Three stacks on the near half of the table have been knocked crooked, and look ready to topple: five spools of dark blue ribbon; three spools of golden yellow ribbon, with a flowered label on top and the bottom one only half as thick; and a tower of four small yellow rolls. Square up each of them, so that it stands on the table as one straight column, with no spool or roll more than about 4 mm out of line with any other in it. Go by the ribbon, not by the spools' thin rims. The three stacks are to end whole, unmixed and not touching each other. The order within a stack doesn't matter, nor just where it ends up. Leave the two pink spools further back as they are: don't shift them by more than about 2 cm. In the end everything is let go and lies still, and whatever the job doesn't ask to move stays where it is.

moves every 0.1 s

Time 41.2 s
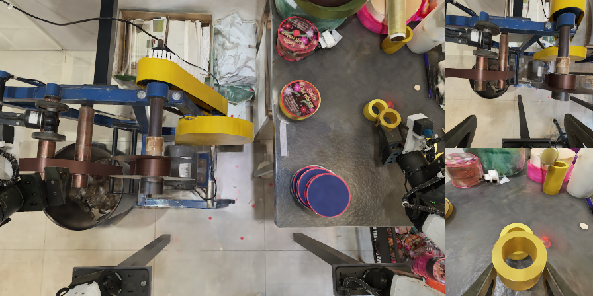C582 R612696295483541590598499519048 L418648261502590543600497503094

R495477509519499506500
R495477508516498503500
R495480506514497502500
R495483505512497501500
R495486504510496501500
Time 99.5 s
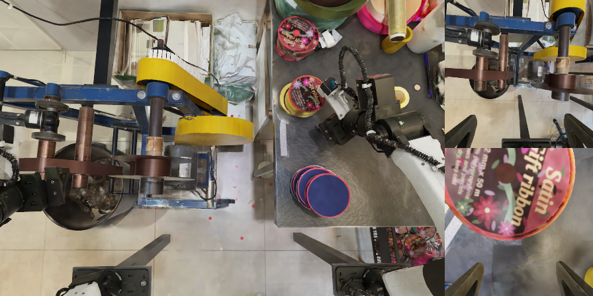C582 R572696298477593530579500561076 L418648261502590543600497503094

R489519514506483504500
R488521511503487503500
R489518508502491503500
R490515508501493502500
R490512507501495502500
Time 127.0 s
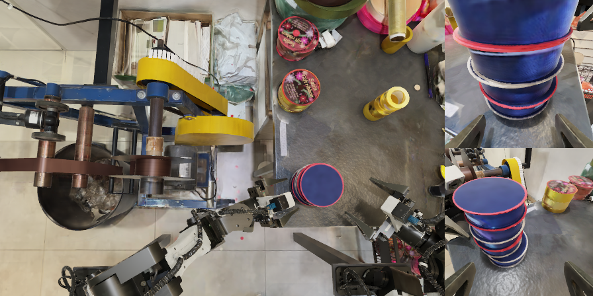C582 R583681249428535560562493578093 L549700250591524533534501406075

R497474477495493509500 L511500505
R494479481494494509500 L512502506
R493482484494494509500 L512504505
R494484487495495509500 L511505504499499502500
R495487489496496509500 L511506504
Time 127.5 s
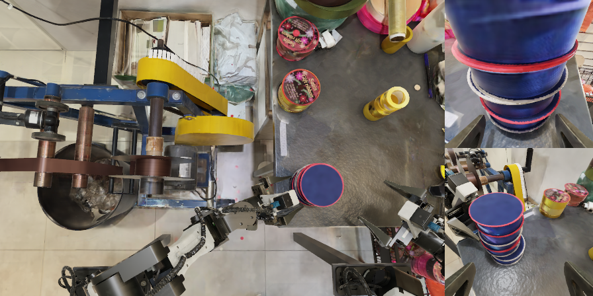C582 R586673247428536559561492579093 L552699251592522533534501406075

R494490491497497509500 L512506504
R493490492497497509500 L512506504
R493491492497497509500 L510507503
R493492492497497509500 L511507503
R492495492497497509500 L513506503
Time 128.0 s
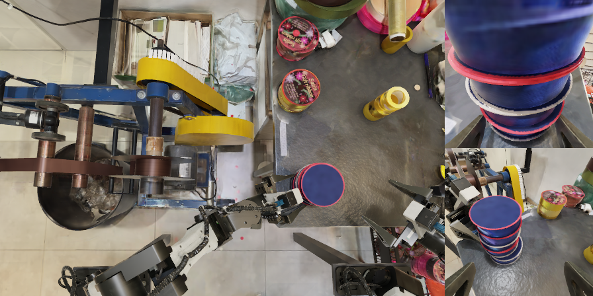C582 R587670247428536560561491579093 L554698252591522534535501406075

R491496491497497509500 L512506503
R491496492497497509500 L510506502
R491497492497497509500 L509506502
R492497493497497509500 L509506502
R494498494498498507500 L508506501
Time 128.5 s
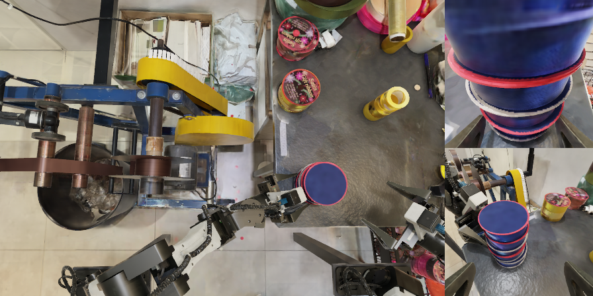C582 R586669246425533558560495580093 L556698253591522534535501406075

R496500496498499505500 L507506501
R498501498 L507506501
R499503499 L507506501
R500504499 L507506501
R500504499 L505506500
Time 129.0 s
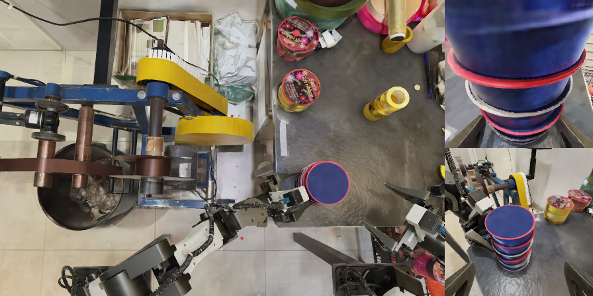C582 R585668245424531557559497581093 L557698254591523534535501406075

R500503500 L502506500
L500506499
L500505499
L499505499
hold
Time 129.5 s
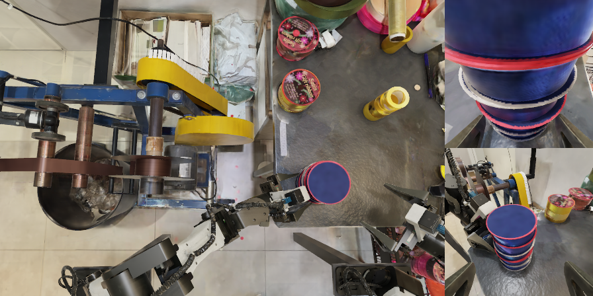C582 R585669245423531557559499581093 L557701253590526534535500406075

L500495501
L500494501
L500494501
L500495501
L500495501
L500495501
L501495501
L502494502
L502495502
L502494502
L502495501
L502495501
L502495501
L502495501
L502495501
L502496501
L501496501
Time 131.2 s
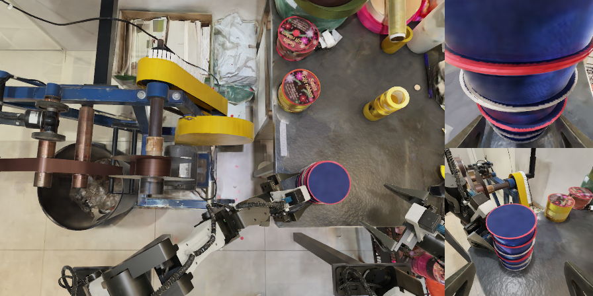C582 R585669245424531557559499580093 L557701254590525534535501406075

L501497501
L501497500
L501498500
L501498500
L501498500
L501498500
L501498500
L501498500
L501498500
L500498500
L500498500
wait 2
L501499500
L502499500
L502499500
L502499500
L498500499
L493501498
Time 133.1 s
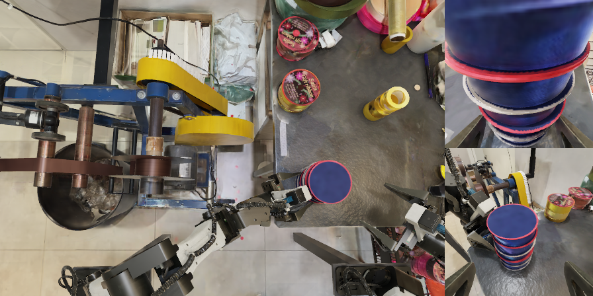C582 R585669245424531557559499580093 L558699254591524534535501406075

L486500495499500501500
L478498492498499503500
L470492487498499505519
L467482485498500505519
L467473485498500504510
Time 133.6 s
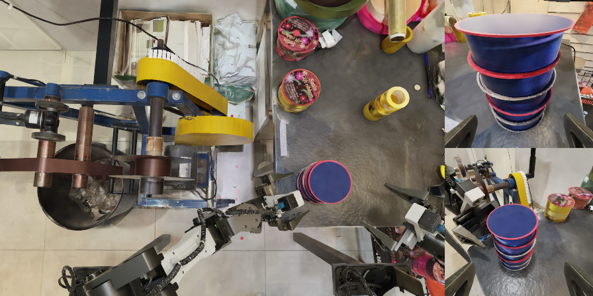C582 R585669245424531557559499580093 L552692251591521535535501406093

L467475485497501505500
L469483487496501506500
L470491489496502507500
L475503493495501508500
L478512496495501508500
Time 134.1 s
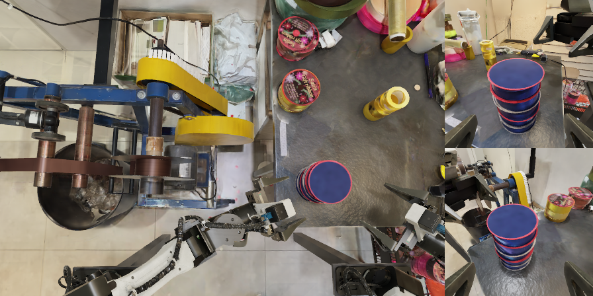C582 R585669245424531557559499580093 L546675248593515535535502406093

L483520497495501509500
L485525496495501510500
L487524496495501509500
L487522496495500509500
L487521496496500508500
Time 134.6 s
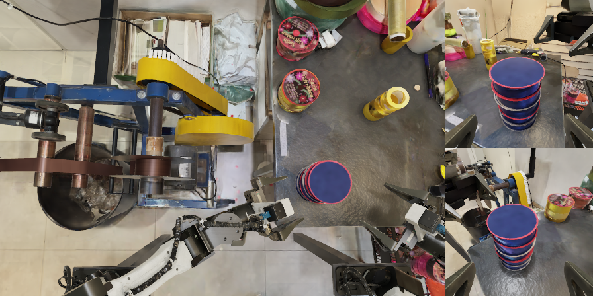C582 R585669245424531557559499580093 L545676248593516534534501406093

L487521496496500508500
L490517497496500507500
L494512498497500505500
L497507499499501503500
L498504499
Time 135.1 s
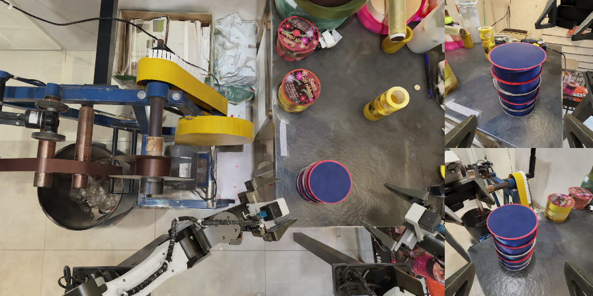C582 R585669245424531557559499580093 L542680247591523533534500406093

L499502500
hold
hold
hold
hold
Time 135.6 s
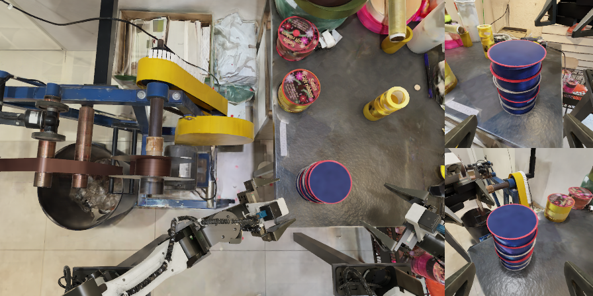C582 R585669245424531557559499580093 L541681247591524533534500406093

hold
hold
hold
hold
hold
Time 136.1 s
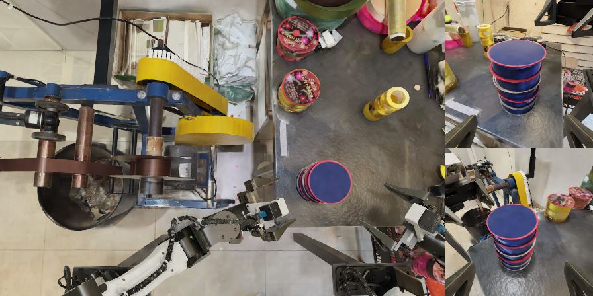C582 R585669245424531557559499580094 L541681247591524533534500406093

hold
hold
hold
hold
hold
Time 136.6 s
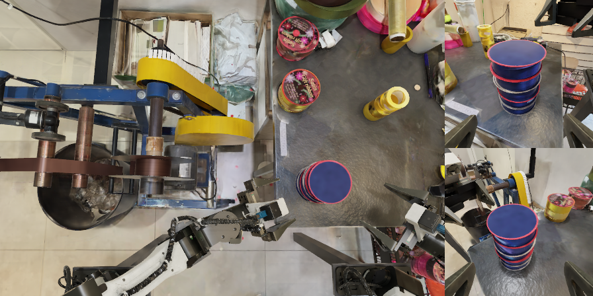C582 R585669245424531557559499580094 L541681247591524533534500406093

done
